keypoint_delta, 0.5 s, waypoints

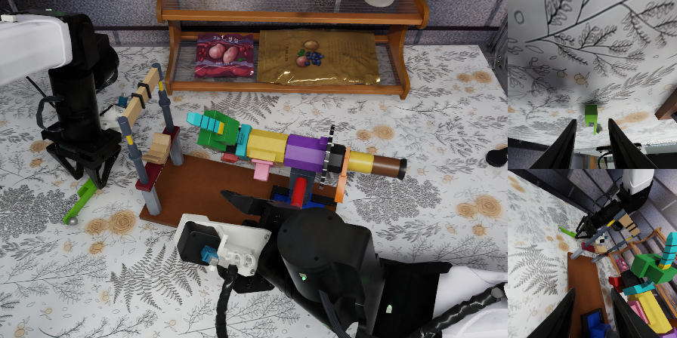R -32 438 248, -66 32 68, 36 -65 66, 50. L -268 557 391, -11 96 -26, 91 -1 -41, 46. Camera 590, 1 81 59, 100 -1 0

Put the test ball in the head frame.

R500500500502498503498503497 L498517497504500500495499502
